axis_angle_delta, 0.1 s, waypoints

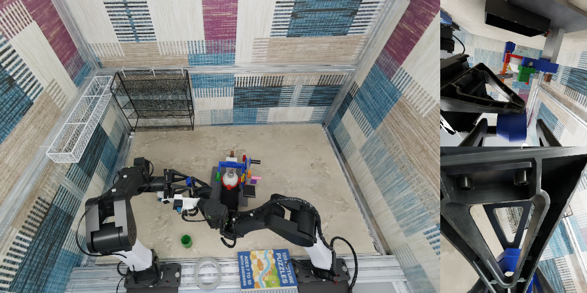R 296 162 169, 86 51 -2, 23 -35 91, 37. L 293 182 173, 14 -95 -26, 97 19 -17, 50. Camera -112 48 915, 62 0 -79, -3 -100 -2

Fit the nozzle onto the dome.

right position: 0.0 0.0 -0.1; rotation: -0.09 -0.01 1.00 0.6; gripper: 0.0
left position: -0.4 2.1 0.6; rotation: 0.27 0.89 0.37 0.4; gripper: 5.1
